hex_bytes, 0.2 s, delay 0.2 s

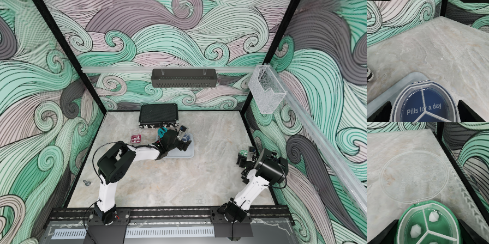R 411 886 462, 11 43 90, 99 1 -13, 74. L 18 799 538, 60 46 65, 74 0 -68, 87. Camera 898, 1 77 64, 100 -1 0

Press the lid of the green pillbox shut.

92A79B78486E81470D5068197F66868227E57E60C2
